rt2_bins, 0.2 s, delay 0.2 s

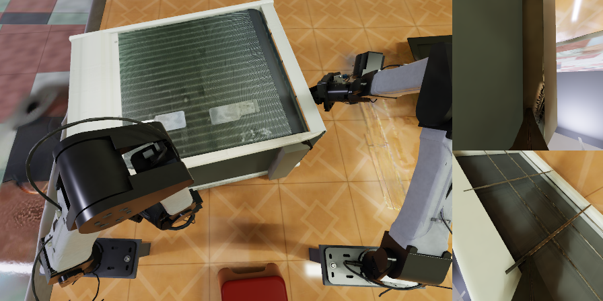R 503 -235 260, 36 76 -55, -49 -35 -80, 0. L 163 294 271, 40 80 -45, -89 45 -1, 0. Camera 54 0 887, 36 2 -93, 3 -100 -1

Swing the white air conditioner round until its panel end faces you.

0 132 114 122 117 129 118 255 132 120 126 120 124 127 255
